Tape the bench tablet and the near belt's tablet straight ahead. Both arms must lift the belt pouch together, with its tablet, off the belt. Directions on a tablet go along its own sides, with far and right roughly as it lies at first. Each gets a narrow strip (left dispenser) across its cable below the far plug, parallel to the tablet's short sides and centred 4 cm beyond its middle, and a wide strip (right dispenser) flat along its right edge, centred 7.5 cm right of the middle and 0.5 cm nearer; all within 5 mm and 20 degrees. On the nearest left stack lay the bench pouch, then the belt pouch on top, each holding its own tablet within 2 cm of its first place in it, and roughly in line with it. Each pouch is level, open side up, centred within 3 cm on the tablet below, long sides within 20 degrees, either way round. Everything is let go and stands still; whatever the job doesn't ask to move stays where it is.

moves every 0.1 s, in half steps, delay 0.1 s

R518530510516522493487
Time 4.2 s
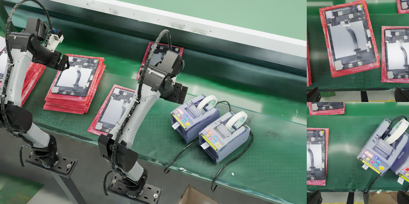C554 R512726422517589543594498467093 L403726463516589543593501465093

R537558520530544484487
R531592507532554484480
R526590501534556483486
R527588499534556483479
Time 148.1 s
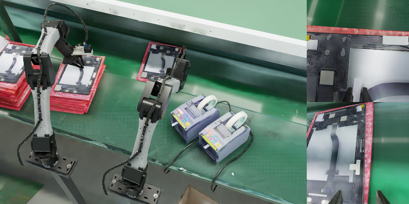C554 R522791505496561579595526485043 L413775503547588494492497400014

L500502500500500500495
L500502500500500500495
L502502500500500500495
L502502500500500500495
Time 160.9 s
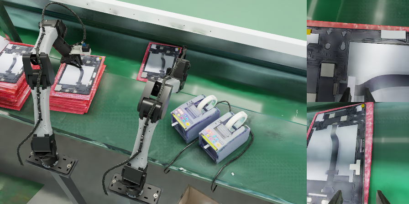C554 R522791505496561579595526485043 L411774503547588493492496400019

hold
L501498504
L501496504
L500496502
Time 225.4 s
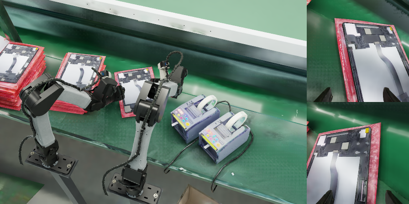C554 R498789487452558565587538531065 L455788476526560576593464496065

R503462425489562485500 L502418500
R501458418489566483500 L504406503
R496472413487562483500 L502414500
R500494402482564486500 L495428495494502507500
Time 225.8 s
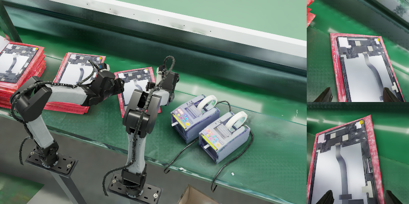C554 R496782474472564572594533507065 L456773477528556578592461495065

R510508396478564487500 L485442493492502509500
R517510391478564487500 L477448493492502511500
R524514386477564485500 L462460496492502509500
R528520377475564484500 L452468496492504507500
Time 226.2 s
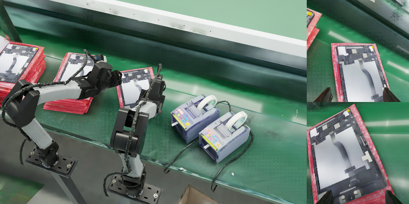C554 R493779458495570572594527481065 L453761478527556579592461496065

R533526372475564484500 L437482497492504507500
R536528369474566486500 L431492496493506505500
R537528371475564484500 L428506493493508505500
R539526373477562485500 L426518491491510506500
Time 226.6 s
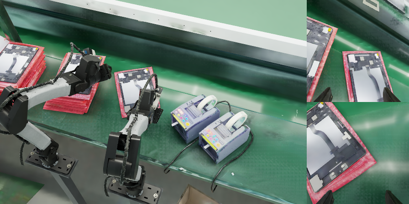C554 R495778441516574565588520456065 L441755480524555580592461499065

R545528385479560483489 L430518492491512506500
R553532393481558482489 L434512492491514504500
R564540407483556482477 L465514491491516502500
R573546415483554482483 L495516487491516502500
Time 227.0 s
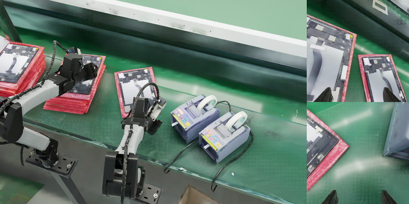C554 R499779427535576555575512435051 L426754481522556580593463501065

R574542432483544484480 L517520485491516502500
R571534443482538486488 L517522487491512502500
R564514466484528488493 L515520489492510500500
R559498484488520491500 L515518489492508500500
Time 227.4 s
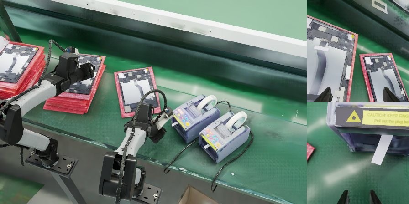C554 R508784419547578542562505422027 L425754481524556579593463498065

R542490494491514492500 L515518489492508500500
R528486502496506491500 L512518490494508501500
R513494497495502493500 L512516490494508501500
R512502492493504492500 L514516491494508501500
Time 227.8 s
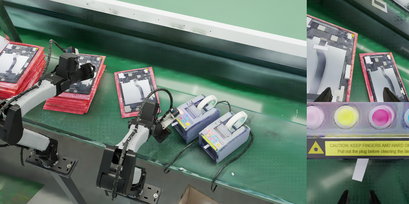C554 R513784418550578538557503418026 L425754480525557579593463498065

R512502492493504494500 L514514491494508501500
R509500494493504494500 L512514490494506501500
R509500494493504494500 L512514492494506501500
R509500494495504495500 L512514492494506501500
R509500494495504495500 L512514492494506501500
R509500494495504495500 L512514492494506501500
R509500494495504495500 L512514492494506501500
R510500492495504495500 L509512494496506501500
R509500494495504495500 L507510495496504499500
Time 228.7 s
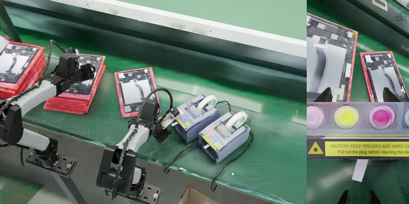C554 R513784418550578538557503418026 L425755480525558578593463497065

R509500494495504495500 L507510497
R509500494495504495500 L507508497
R509498494495504495500 L504508499
R509498494497504495500 L504508499
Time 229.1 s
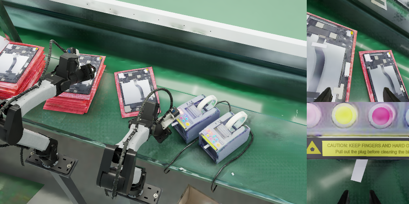C554 R513784418550579537557502418026 L426755480526558577593463497065

R509498496497504495500 L504508499
R509498494497502495500 L504508499
R507498495497502495500 L504508499
R507498495497502495500 L502508498
R507498495497502495500 L502508498
R507498495497502495500 L500506498
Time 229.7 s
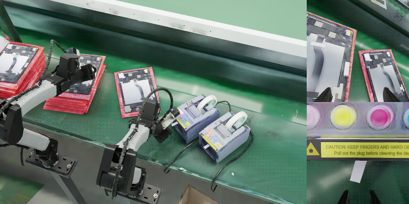C554 R513784418550579537557502418026 L426756480526558577593463496065

R507498495497502495500 L500504500
R507498495497504495500
R507498495497504495500
R505498495
